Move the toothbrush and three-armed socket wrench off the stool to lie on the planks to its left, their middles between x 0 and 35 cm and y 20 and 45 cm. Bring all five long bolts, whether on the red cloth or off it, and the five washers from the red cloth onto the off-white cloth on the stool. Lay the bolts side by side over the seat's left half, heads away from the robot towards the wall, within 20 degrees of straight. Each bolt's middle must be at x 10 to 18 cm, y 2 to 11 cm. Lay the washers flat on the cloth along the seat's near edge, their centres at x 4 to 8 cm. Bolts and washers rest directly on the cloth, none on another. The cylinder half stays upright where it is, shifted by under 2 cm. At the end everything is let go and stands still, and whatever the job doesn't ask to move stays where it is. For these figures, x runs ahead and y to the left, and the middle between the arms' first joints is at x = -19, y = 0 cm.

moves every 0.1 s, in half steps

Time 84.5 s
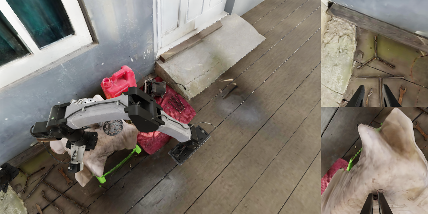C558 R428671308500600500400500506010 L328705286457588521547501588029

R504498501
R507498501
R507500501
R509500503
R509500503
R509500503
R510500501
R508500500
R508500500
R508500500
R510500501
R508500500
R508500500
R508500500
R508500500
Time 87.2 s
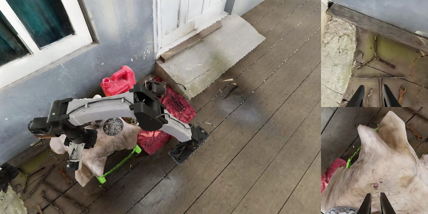C558 R429664308495600499400495506015 L328705286457588521547501588029

R567456506500524500500
R585472507501534493500
R591474521501538493500
R592470534500538497500
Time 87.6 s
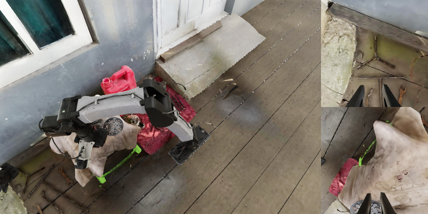C558 R441663310501600500402501518015 L328705286457588521547501588029

R588466544500536500500
R580470555501532504500
R573476560500526506500
R567482563500522506500
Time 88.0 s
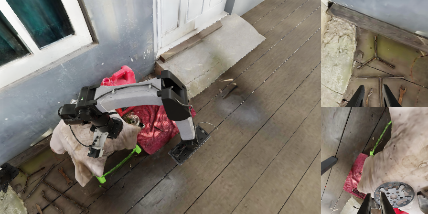C558 R454661319505600500405505532015 L328705286457588521547501588029

R542482543500516508500
R537484545502512510500
R542486549502508510500
R552488564502508510500
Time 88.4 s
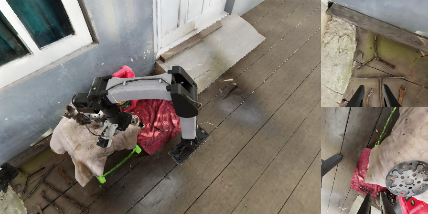C558 R463661327507600499409507540015 L328705286457588521547501588029

R533484549503504514500
R530490546503502514500
R535498550503502514500
R545504566504506513500
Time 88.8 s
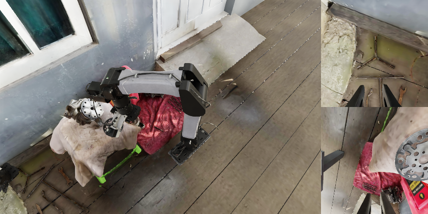C558 R470662336507600498411507545015 L328705286457588521547501588029

R529498551504504513500
R523504548506504514500
R525514552506504514500
R538524565507510513500
